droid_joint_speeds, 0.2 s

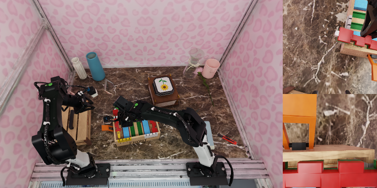R joints 60 120 98 -40 -5 -43, 240 150 104, 14 46 -88, 95 18 25, 18. L joints 19 87 82 -83 38 88, 281 290 216, 22 -57 -79, -94 -35 -1, 29. Camera -136 20 940, 55 1 -83, -1 -100 -2

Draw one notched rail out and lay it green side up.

[-0.01, -0.01, 0.05, -0.05, 0.00, 0.00, 1.00, 0.00, 0.00, 0.00, 0.00, 0.00, 0.00, 0.63]
